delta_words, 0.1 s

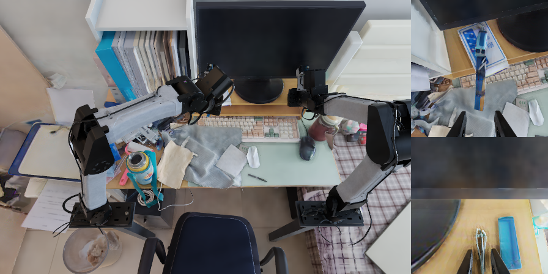R 351 755 602, -1 72 70, 100 0 1, 23. L 8 649 490, 15 79 59, 97 0 -25, 33. Camera 895, -1 88 48, 100 1 0

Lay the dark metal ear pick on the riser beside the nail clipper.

R left 7 up 29 near 33 tipaway 1 ccw 4 open 1 L tipaway 0 open 1
